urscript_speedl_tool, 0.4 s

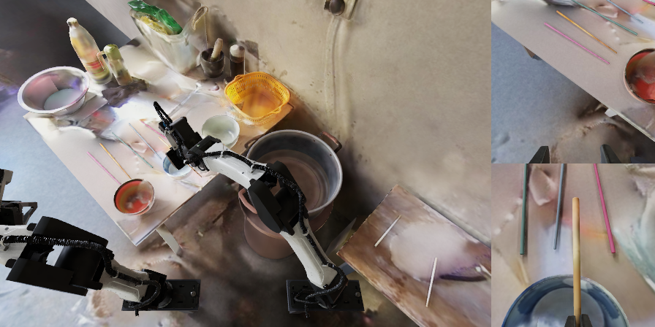R -216 779 512, -51 73 46, 69 2 73, 3. L -512 625 256, 5 71 70, 100 1 -8, 34. Camera 877, 2 86 52, 100 -2 0

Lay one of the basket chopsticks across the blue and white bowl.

speedl(in_tool([-0.020, 0.002, 0.020, 0.00, -0.06, -0.02]), a=5) # right
rq_move(255) # right
speedl(in_tool([0.000, 0.000, 0.000, 0.00, 0.00, 0.00]), a=5) # left
rq_move(162) # left
